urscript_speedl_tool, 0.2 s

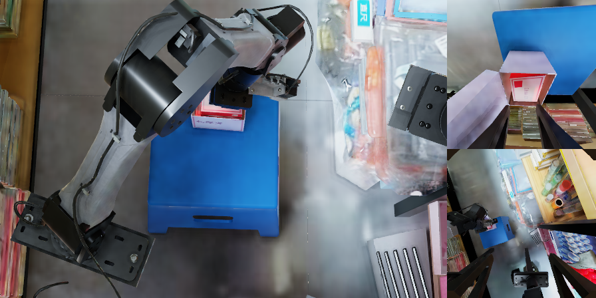R 263 676 209, 16 89 43, 94 0 -35, 92. L 3 1072 363, -25 97 5, -6 4 -100, 44. Camera 1459, 1 97 23, 100 -1 0

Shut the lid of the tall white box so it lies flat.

speedl(in_tool([0.000, 0.000, 0.000, 0.00, 0.00, 0.00]), a=5) # right
rq_move(0) # right
speedl(in_tool([-0.038, -0.100, -0.203, -0.07, 0.29, 0.04]), a=5) # left
rq_move(255) # left
